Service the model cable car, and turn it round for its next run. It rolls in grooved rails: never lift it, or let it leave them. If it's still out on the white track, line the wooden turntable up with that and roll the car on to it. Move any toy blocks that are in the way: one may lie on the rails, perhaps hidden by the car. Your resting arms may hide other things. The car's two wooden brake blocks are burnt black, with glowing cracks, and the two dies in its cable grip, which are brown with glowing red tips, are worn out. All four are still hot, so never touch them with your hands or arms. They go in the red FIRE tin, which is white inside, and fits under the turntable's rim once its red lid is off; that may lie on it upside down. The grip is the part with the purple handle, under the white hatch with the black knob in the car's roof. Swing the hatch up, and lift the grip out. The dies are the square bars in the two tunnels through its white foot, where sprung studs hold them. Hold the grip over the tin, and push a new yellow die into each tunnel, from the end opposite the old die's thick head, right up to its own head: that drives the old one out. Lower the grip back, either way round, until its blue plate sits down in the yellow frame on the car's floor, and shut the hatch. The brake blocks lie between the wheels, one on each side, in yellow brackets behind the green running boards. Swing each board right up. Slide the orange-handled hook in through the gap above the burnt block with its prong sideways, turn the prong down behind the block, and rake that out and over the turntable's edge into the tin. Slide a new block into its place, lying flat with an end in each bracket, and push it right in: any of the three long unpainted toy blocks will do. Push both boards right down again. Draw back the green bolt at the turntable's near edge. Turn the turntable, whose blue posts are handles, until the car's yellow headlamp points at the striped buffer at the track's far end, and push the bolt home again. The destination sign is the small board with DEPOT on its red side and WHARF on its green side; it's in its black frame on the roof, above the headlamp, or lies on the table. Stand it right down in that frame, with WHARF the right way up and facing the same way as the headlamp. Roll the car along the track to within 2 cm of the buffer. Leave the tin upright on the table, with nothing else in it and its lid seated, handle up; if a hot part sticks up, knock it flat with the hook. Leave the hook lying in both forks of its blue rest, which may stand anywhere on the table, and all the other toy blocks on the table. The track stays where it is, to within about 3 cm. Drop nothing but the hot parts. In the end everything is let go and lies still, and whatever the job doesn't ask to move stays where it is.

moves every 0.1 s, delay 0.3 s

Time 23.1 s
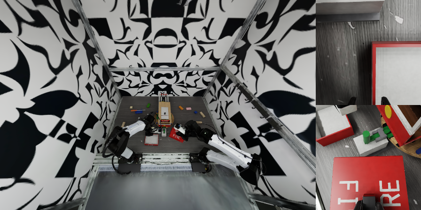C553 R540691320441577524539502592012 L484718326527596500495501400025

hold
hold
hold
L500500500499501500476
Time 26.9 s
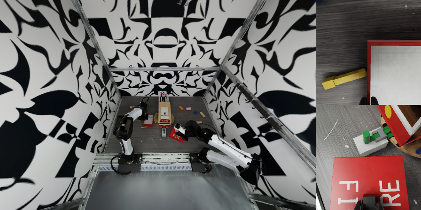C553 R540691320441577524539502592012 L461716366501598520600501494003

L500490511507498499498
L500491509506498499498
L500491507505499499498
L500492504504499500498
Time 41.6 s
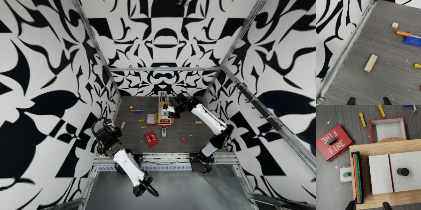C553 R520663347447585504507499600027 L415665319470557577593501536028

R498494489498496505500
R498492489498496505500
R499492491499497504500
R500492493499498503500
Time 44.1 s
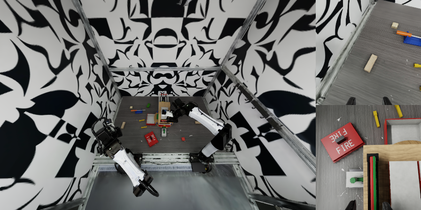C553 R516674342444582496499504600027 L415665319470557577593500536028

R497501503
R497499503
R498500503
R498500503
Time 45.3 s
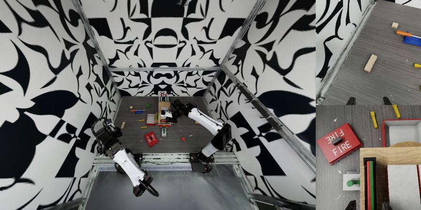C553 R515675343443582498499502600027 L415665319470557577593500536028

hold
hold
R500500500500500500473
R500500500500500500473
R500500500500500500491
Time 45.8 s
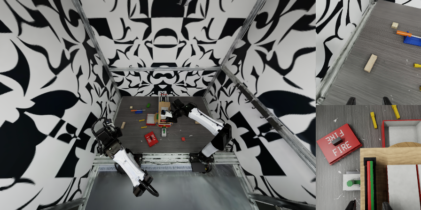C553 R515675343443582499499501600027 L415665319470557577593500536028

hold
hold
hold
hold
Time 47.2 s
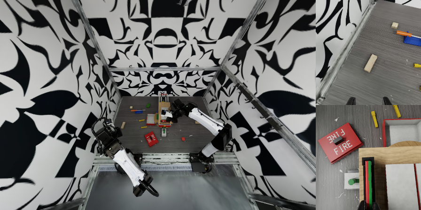C553 R515673343444583498500502600005 L415665319470557577593500536028

hold
R498498502
R498498503
R498498503
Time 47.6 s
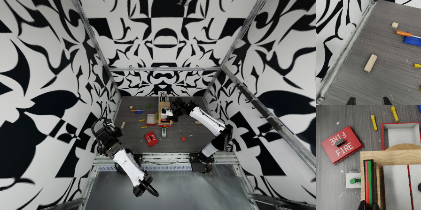C553 R516670342443582499500501600005 L415665319470557577593500536028

R498500503
R498502502
R499504501
R499502501
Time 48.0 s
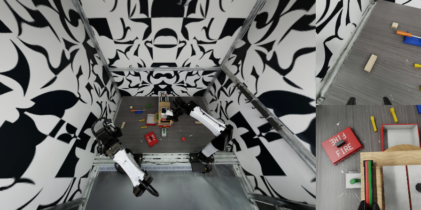C553 R515668343443582499500501600005 L415665319470557577593500536028

hold
hold
hold
hold
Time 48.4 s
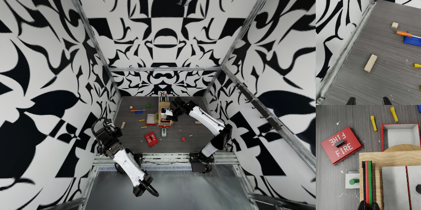C553 R515669343443582498500502600005 L415665319470557577593500536028

hold
R494484507509496505496 L512490508510501492519
R488467514518491509496 L524480516519502485519
R488459510529486515496 L542472531525511477510
R490456503538481520496 L552466543528519473500
R497463492542479522496 L553465550525523469500
R500465487545478524496 L551464553522524466500
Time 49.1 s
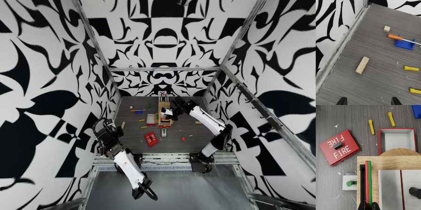C553 R513665345441580502496495600005 L421664321478553582594490532046

R498467486547477525496 L551465551516526464500
R497470486548476525496 L553466548511528463500
R497472484549476526496 L559468536507531463500
R499473483550476526496 L563469525504534463500
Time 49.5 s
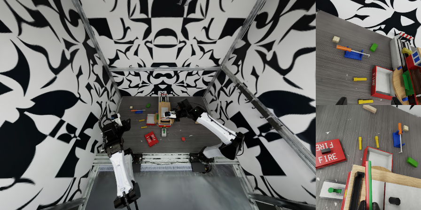C553 R514658341427566515482460590005 L438658335516537591590456502046

R501473479551477527496 L565474507499536465500
R503471477552477527496 L565476493496537467500
R505476475549478525496 L562481476491539471500
R508481474546480524496 L559485463489540473500
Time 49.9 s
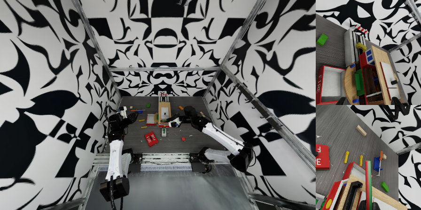C553 R515657334412543518476426563005 L456656346556524579562425479046

R508487476540483520496 L552489452486541478500
R509492477534486517496 L548495445483541482500
R507491482527489513496 L542498445482540487500
R507494486520493510496 L539501446481539490500
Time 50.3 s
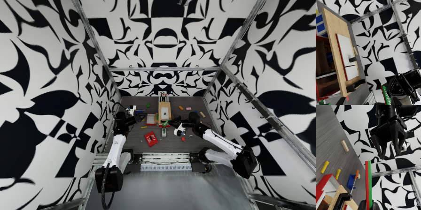C553 R516657326402519510484405528005 L475655341587510548526407473046

R505496491514496507496 L536505462482533495500
R505498495509498504496 L535506475484527498500
R504499498507499503496 L530499485491518499500
R504500499505500502496 L525495488496511499500
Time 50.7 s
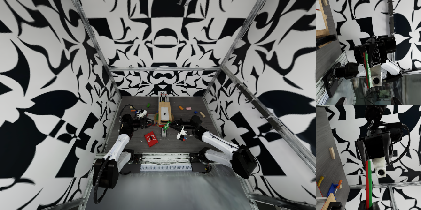C553 R518656321400507502493400506005 L490657325600502506503401490046

R504501499504501502496 L515489494502504498500
R504501500503501502496 L507488501503500498500
R503501500503501501496 L502489507503497498500
R502500500 L502490508503497498500
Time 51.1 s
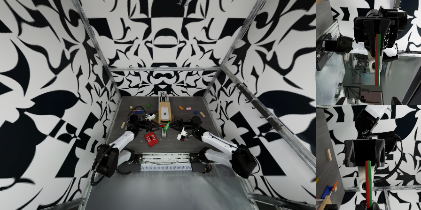C553 R518656320400505500495400502005 L500661317598502482502400504046

L502491509503497499500
L501492509503497499500
L501493508502497499500
L501498505
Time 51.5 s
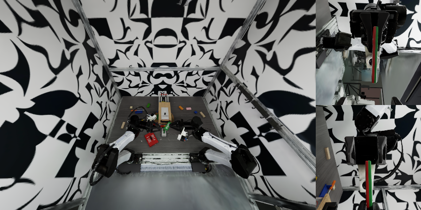C553 R519656320400504501496400500005 L501660316598501480502400503046

L500500503
L500500502
hold
hold
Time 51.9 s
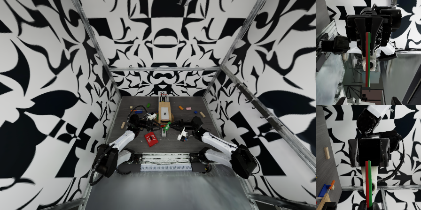C553 R519656320400504501496400499005 L501658318598501482501400502046

hold
L516500499501498499500
L532500498502496499500
L534501496502497499500
L526502500501496500500
L516503503500496501500
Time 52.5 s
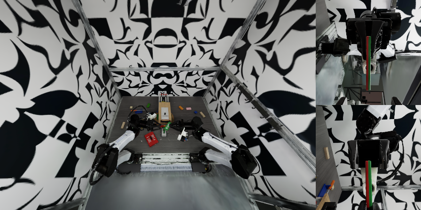C553 R519656320400504501496400499005 L503658318599500483500400501046

L512502502
L510501498
L508501498
L506501498500501500500
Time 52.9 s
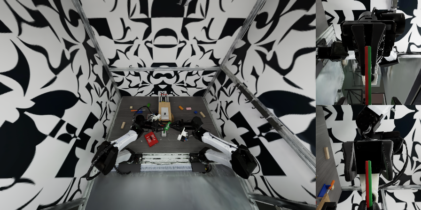C553 R519656320400504501496400499005 L511658317599500485500400500046

L505501498
L503501498
L502498497
L501497496
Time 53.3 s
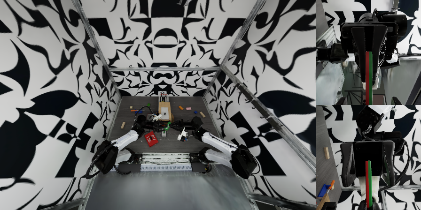C553 R519656320400504501496400499005 L514659317599501486501400500046

L501497496
L501497497
L501497498
L500498498
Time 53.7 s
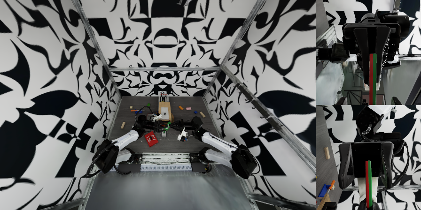C553 R519656320400504501496400499005 L514659317599501485501400501046

L500498499
hold
hold
hold
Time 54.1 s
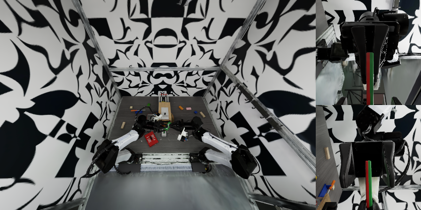C553 R519656320400504501496400499005 L514659316599500485500400500046

L500500499500500500460
L500500499500500500460
L500500499500500500475
L500500499499500500494
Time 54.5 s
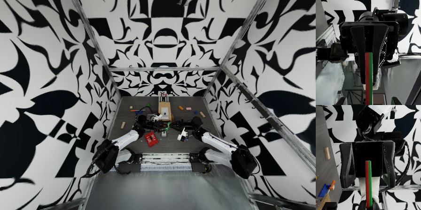C553 R519656320400504501496400499005 L514659316599500485500400500036

hold
hold
hold
hold
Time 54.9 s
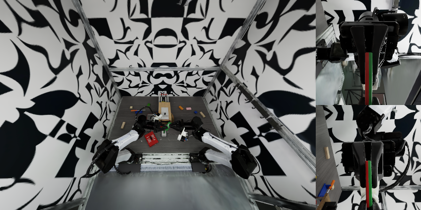C553 R519656320400504501496400498005 L514658316599500485500400500005

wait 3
R500500500499500500516
R500500500499500500516
R500500500500500500513
hold
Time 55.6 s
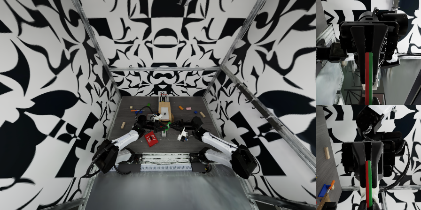C553 R519656320400504501496400499006 L514658316599500485500400500005

L499502501
L499501501
L499502501
L499502501
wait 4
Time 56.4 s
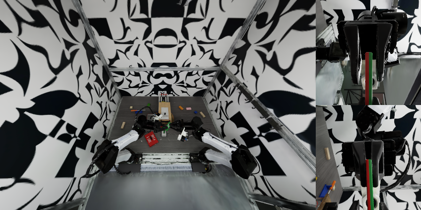C553 R519656320400504501496400500020 L515658316599500484500400500006

hold
hold
hold
hold
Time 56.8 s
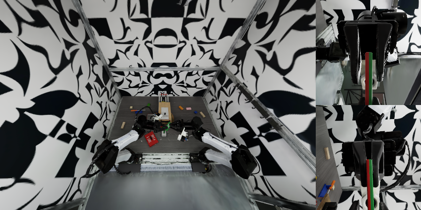C553 R519656320400504501496400499020 L515658316599500484500400500006

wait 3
R511501495499497500500
R523503490498494499500
R532499494496497500500 L500506502501499502496
R533494497493500502500 L501512503503498504496
R531501502481505503500 L500517514508495508496
R530511506470510504500 L500519524513491511496
R533519509460516506500 L505509539522490515496
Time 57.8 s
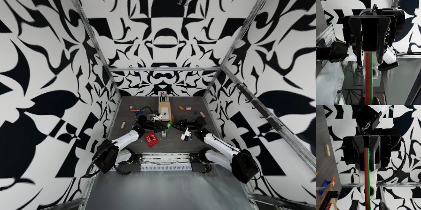C553 R526655321400503503497400499020 L515659316599500484500400499006

R536522511454522507500 L511498549530490517496
R536520510452525509500 L515495552534494521496
R535521511450528510500 L515502549535497526495
R534524512448529512500 L510510541534502531496
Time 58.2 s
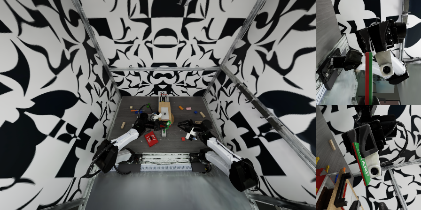C553 R538658324401501517503403525020 L516662323599511493510402485006

R534527513447529512500 L505514534534506534495
R533528513447529513500 L496516520533513536495
R533525510448529513500 L490516509533518538495
R533515506452529512500 L480516497531523539495
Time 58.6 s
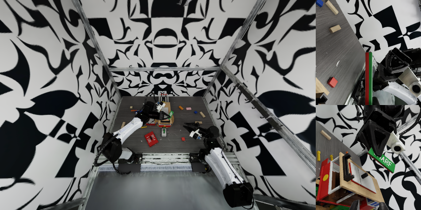C553 R550659326409502542523418553020 L521657341595531506530418451006

R533510503455528512500 L474515487529527539495
R532510502457527511500 L467516479525531538495
R532511501459525511500 L463516474522534538495
R532508504463523510500 L465515474519536535495
